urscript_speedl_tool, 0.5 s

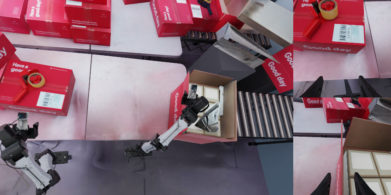R 521 977 389, 19 52 84, 98 -19 -10, 42. L -389 1085 166, 0 74 67, 100 1 0, 62. Camera 1415, 23 92 31, 97 -24 0

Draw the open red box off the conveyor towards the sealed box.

speedl(in_tool([0.006, 0.000, -0.004, 0.00, 0.02, -0.01]), a=5) # right
rq_move(255) # right
speedl(in_tool([0.000, 0.000, 0.000, 0.00, 0.00, 0.00]), a=5) # left
rq_move(89) # left
